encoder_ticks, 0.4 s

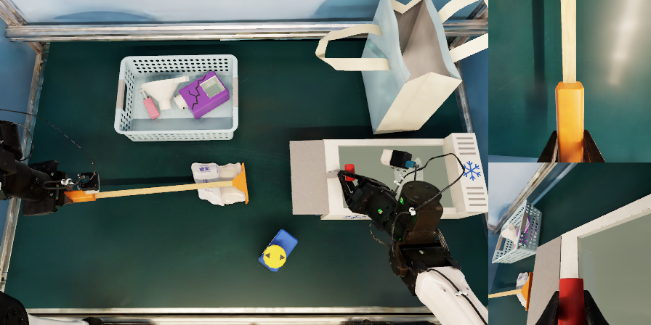R joints 4 74 25 15 -24 36, 342 -220 106, 74 45 -50, 0 -75 -66, 20. L joints 21 103 80 -69 8 104, 305 395 102, 1 -14 -99, -99 -12 1, 22. Camera 150 -1 853, 29 1 -96, 0 -100 -1
2092,2887,2332,2223,1769,2452,20,2289,3217,2957,1262,2142,3226,22

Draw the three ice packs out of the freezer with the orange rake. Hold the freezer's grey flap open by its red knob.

2076,2883,2328,2245,1771,2475,0,2290,3231,2977,1252,2151,3231,0
